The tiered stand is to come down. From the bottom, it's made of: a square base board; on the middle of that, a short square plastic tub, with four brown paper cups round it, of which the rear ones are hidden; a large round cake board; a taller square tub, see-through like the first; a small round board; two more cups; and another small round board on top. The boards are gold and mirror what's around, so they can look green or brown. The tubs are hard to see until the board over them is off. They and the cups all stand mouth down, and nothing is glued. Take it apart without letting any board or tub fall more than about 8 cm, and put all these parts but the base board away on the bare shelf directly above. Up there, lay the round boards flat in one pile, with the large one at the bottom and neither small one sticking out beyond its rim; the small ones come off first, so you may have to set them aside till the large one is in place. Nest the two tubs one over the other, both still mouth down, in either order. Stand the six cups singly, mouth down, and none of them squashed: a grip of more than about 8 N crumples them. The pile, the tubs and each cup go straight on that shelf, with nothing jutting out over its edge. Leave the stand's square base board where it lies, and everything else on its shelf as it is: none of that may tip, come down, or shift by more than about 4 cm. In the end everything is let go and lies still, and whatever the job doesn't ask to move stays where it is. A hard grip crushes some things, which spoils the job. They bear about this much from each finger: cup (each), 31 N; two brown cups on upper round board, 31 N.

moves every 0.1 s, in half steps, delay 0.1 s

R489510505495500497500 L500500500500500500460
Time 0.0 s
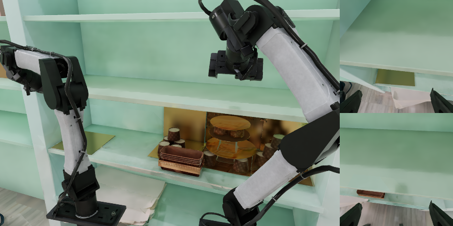C519 R544537426520554582597501475092 L382562485518552584597505476092

R480522510493498496500 L500500500500500500460
R460530520491500498500 L500500500500500500463
R445534528494502500500 L500500500500500500481
R447552527499508502500 L516504498501504502491
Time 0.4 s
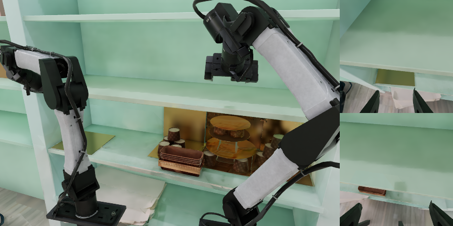C519 R538541427517558580598499480092 L382562485518552584597505476035

R456568523504512505500 L532506495501506504500
R465594522510518506500 L556510486502510506500
R465614524513522503500 L577500478506514513500
R472634525516526498500 L607498468507520517500
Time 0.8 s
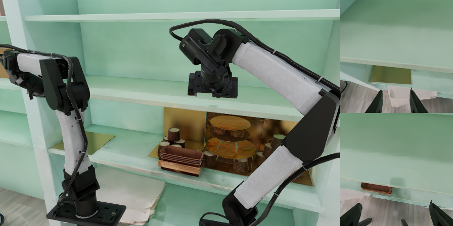C519 R528558432519559579597499478092 L389567484521554582596502474034

R472642527519528495500 L628506460510524520500
R482644524521530492500 L643514456510528520500
R489640522525530493500 L647518455510528520500
R513628517525532493500 L647522455509528518500
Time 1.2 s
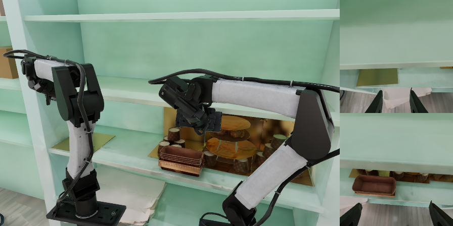C519 R522585436529553580594497467092 L412570477529553580591511460034

R535616513524534491500 L645526453507526517500
R555590505522530496500 L641528454506522513500
R570574499520526498500 L635528456505518511500
R599552491516522498500 L621528458504514507500
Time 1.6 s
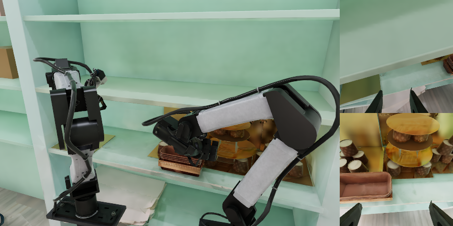C519 R528605437540546579589499455092 L440574469540551576579523443034

R618540485511520495500 L606530462502508506500
R628522481506516490500 L589526471502502508500
R625514478498510484500 L580524475504500507500
R614512476493504483500 L572528482507496510500
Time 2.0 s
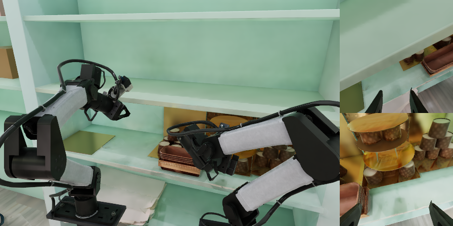C519 R549610434550540577581510442092 L462578461550550571567529432034

R602512478489498482500 L571530486510494512500
R586516482483492482500 L575526487514494515500
R573516488483488484500 L575520487521492515500
R562520493482486488500 L586520486528494519500
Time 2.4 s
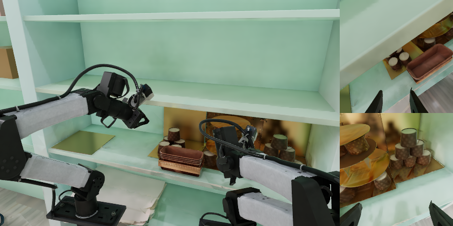C519 R568609430559537572575507435092 L480582455555548568557538427034

R555524497481484493500 L596520486535494521500
R552520500486482496500 L608510486546494522500
R552512502491482496500 L615498487555494524500
R559506504493480496500 L613502489561492533500
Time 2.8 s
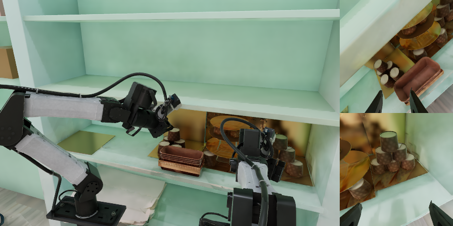C519 R583610426564537568572502431092 L505585449558538572548556432034

R566504504493482498500 L611510490565492540500
R563508503494482500500 L609512496566490544500
R560506506496482499500 L609506503567490546500
R540502510498482499500 L600504524565488546500
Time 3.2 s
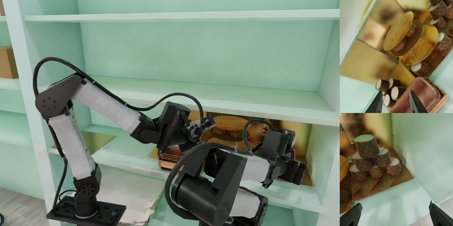C519 R598612423566539565570500429092 L527592447554523581535581453034

R524498512498482501500 L592512539563486547500
R510484514501486498500 L581526552557486548500
R506474515505490495500 L575538560553490549500
R506470515504492493500 L562540564546490545500
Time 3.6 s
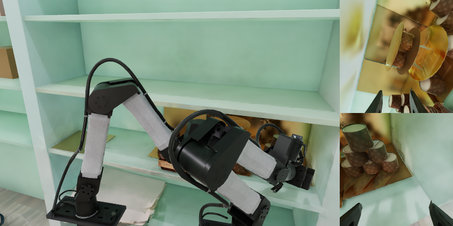C519 R599615423561543567574500433092 L544599452550507587520596480034

R507472510504494493500 L552538568541488542500
R509472510505496495500 L538524547531490535500
R509472510505498495500 L527512528522494527500
R508478508505498495500 L514492515514496515500
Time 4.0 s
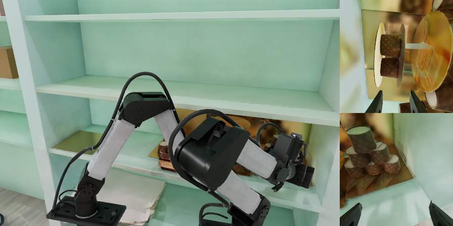C519 R600613424560541568575499434092 L550609459546502589501600497034

R505488503 L511482511509496504500
L507480510506496498500
L507482510
L505484511
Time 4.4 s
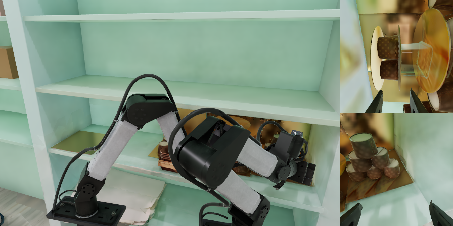C519 R600612425560539569576499435092 L551608460546501589497600500034

L505484511503496495500
L503488510
L500494506
hold
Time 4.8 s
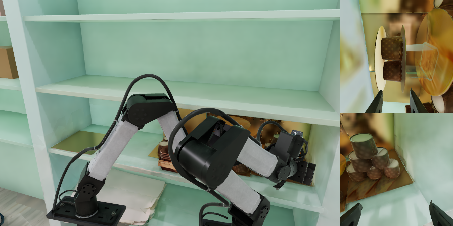C519 R600612425560539569576499435092 L552606461545500590499600501034

hold
hold
hold
L505504509
L509510518
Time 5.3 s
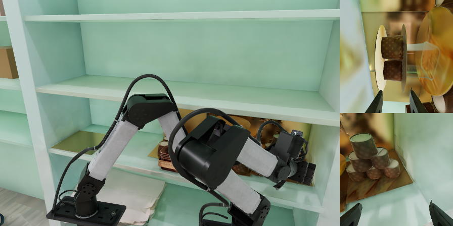C519 R601612425561539569576499435092 L552606461544499590499600501034

L517518531
L523524537499502502500
L528520540
L532514539499508502500
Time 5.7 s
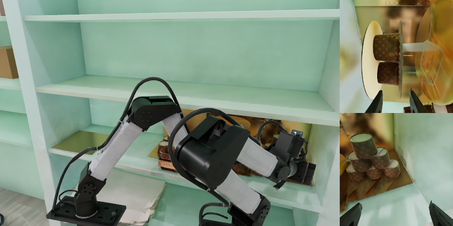C519 R601612425561539569576499435092 L553609468540499592499600501034

L528506525501508502500
L524500510500510500500
L518502497501510502500
L515502494501508502500
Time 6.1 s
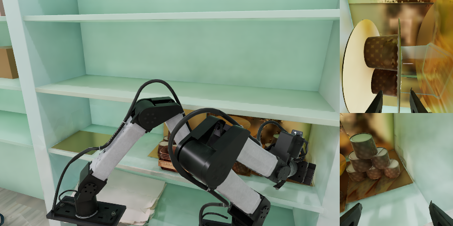C519 R601612425561539569576499435092 L556609472541499591500600501034

L513504494499508502500
L510504493499506502500
L510504493499506502500
L509502495500506500500
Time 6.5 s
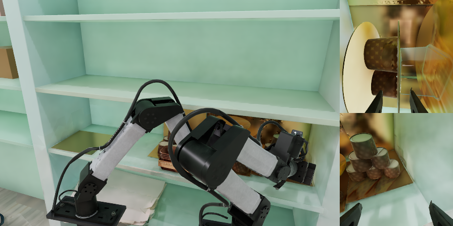C519 R601612425561539569576499435092 L556610472541499591499600501034

L509502493500506500500
L507502496
L505502496
L503502497
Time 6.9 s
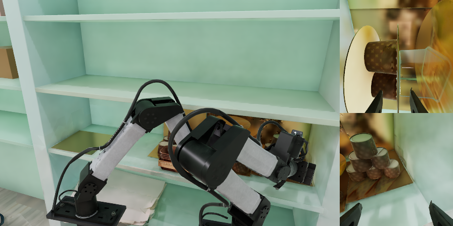C519 R601612425561539569576499435092 L557610472543499590499600501034

hold
L499500498500500500465
L499500498500500500465
L499500498500500500488
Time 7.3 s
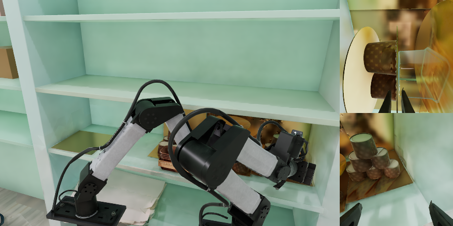C519 R601612425561539569576499435092 L557610472544499590498600501003

hold
hold
hold
L499478496499500498498
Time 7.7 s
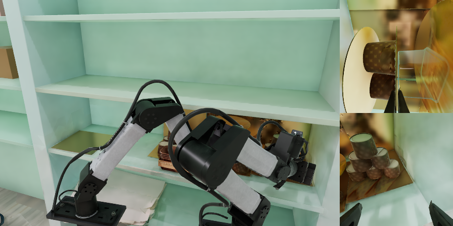C519 R601612425561539569576499435092 L557610472544500590498600501003

L498460492501500496498
L495442489
L490426486499498498498
L490426488
L491426490502500491498
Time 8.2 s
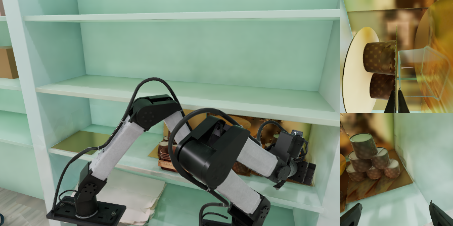C519 R601612425561539569576499435092 L557607471544503590494600500003

L492444492504500491498
L492456492502500491498
L490462493502498493498
L490462493502498491498
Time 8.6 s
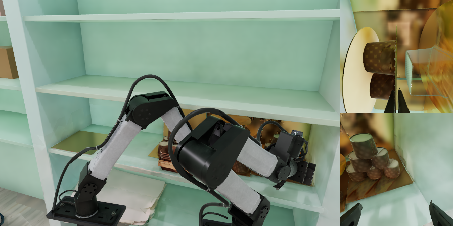C519 R601612425561539569576499435092 L557605471544502590495600500003

L490462493502498493498
L492462492502498493498
L492466492502500493498
L495478495
L495494497
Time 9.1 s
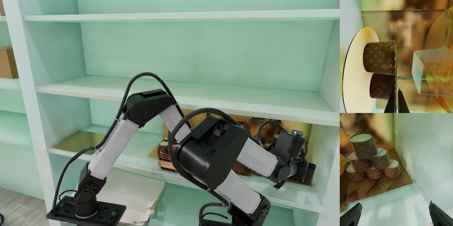C519 R601612425561539569576499435092 L556600470544499590499600501003

L496504499
L498504501
hold
hold
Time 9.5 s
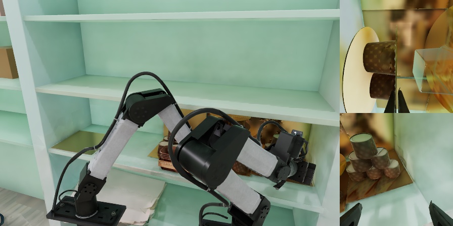C519 R601612425561539569576499435092 L556600470544500590498600501003

hold
L496496487500504500498
L492492473499510498498
L488490464499514498498
L487486460501516498498
L478486450499522498498
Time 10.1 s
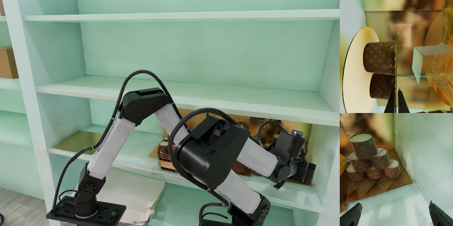C519 R601612425561539569576499435092 L553599466547499588499600502003

L472490437500528500498
L463488421500536500498
L460486409500540500498
L456488402501544502498
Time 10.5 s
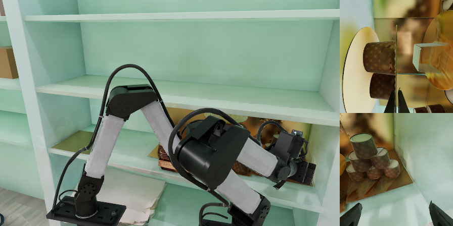C519 R601612425561539569576499435092 L544597455558499581499600501003

L457488398501546502498
L455494398501546504498
L456498396499546504498
L454498396501546504498
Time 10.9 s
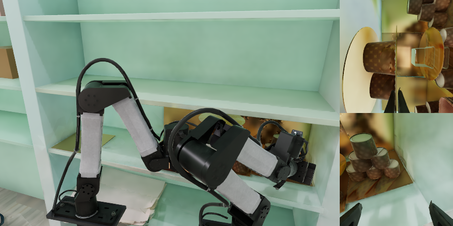C519 R601612425561539569576499435092 L533594439574499567500600501003

L454496395501546504498
L452498395501546504498
L452498395501544504498
L450494398501544504498
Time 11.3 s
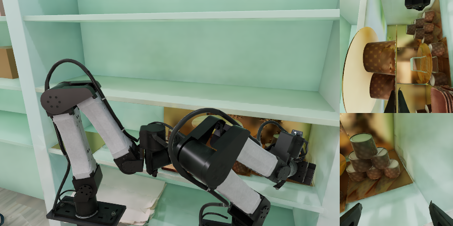C519 R601612425561539569576499435092 L523591422587499549501600501003

L449492400502544506498
L452468410500544500498
L458446418501542496498
L465440441500536494498
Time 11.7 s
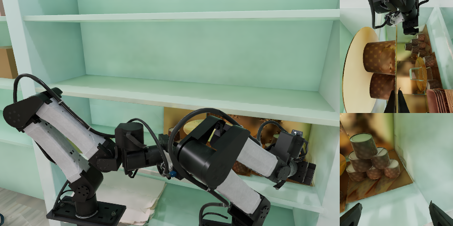C519 R601612425561539569576499435092 L513586408595499530500600501003

L472442458501530498498
L480432472501528498498
L486412479500528494498
L497402497500526494498
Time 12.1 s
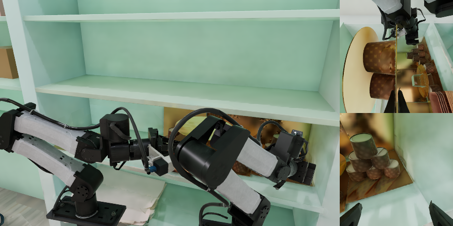C519 R601612425561539569576499435092 L506579404598500517500600501003

L505402509501524498498
L509402524502518499498
L511394530502516499498
L515402546502504499498
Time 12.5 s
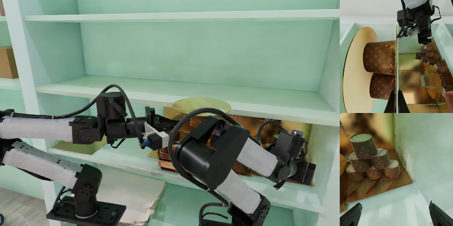C519 R601612425561539569576499435092 L506564412599499516501600501003

L518414555502492499498
L524436558499478498498
L527450561499468498498
L528468577499450498498
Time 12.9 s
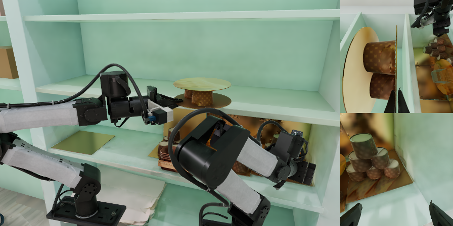C519 R601612425561539569576499435092 L508553420597497524502600502003

L524476593498434499498
L518488595498430499498
L509496593498430499498
L503504584498440499498
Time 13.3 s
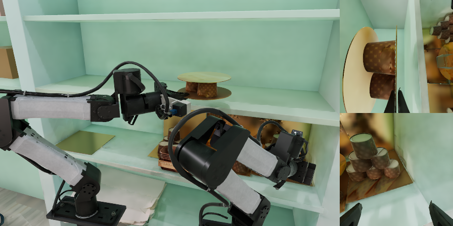C519 R601612425561539569576499435092 L513553432585498552502600502003

L498508575498448501498
L502518558498464501498
L507530542499478502498
L512542528499488502498
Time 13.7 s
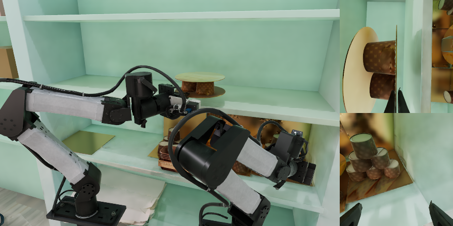C519 R601612425561539569576499435092 L513554440574495567505600503003

L517562522498494507498
L517568518497496513498
L516562514496498516498
L511542511497498511498
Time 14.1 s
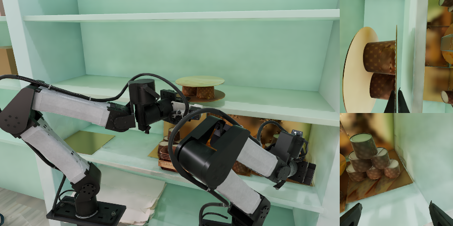C519 R601612425561539569576499435092 L515561441573496569503600502003

L510528512498498509498
L510522512498498507498
L509522510498498507498
L510522512498498507498
L510522512498498507498
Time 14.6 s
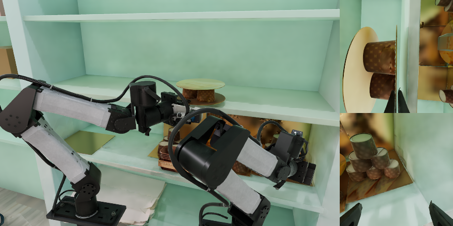C519 R601612425561539569576499435092 L515562441573497569502600502003

L507518509
L503510503
L502504501
L502504501
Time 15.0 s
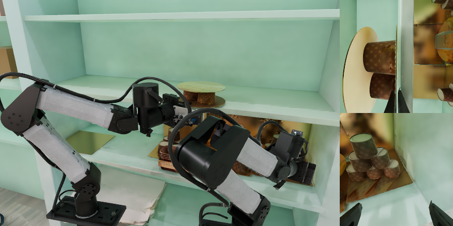C519 R601612425561539569576499435092 L516564442572499570500600502003

hold
hold
hold
hold
L500500500500500500528
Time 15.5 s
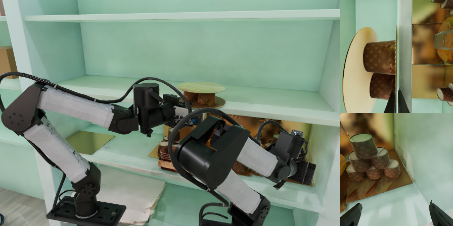C519 R601612425561539569576499435092 L516564443572500570499600502003

L500500500500500500528
L500500500500500500518
hold
hold
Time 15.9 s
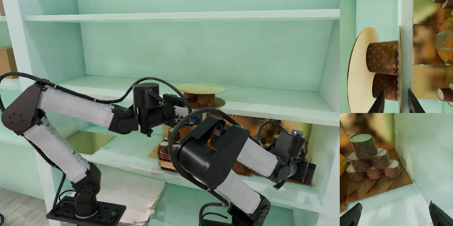C519 R601612425561539569576499435092 L516564442572499570500600502030

hold
R490500509500496500500 L491506490
R478500517499494498500 L483512482499500502500
R456506537500486500500 L463512465
R436514553499478502500 L451506451
R412518572501474502500 L443510458
R397516583504474501500 L439518474
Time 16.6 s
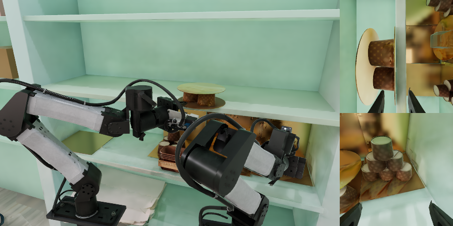C519 R591609435550536579585497447092 L509565436573499568499600501030

R389514592509480502500 L436544493
R395512592511490501500 L437560505
R400518586511500501500 L432580517
R404524581511506501500 L428592524
